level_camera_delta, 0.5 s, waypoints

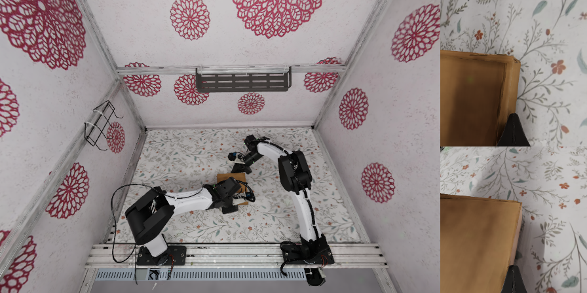R 50 844 505, -72 63 -28, -24 15 96, 0. L 52 849 339, 41 88 23, 14 19 -97, 0. Camera 891, -2 78 63, 100 2 0

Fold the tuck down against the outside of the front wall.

R500500497498499499500 L502480507503499498500
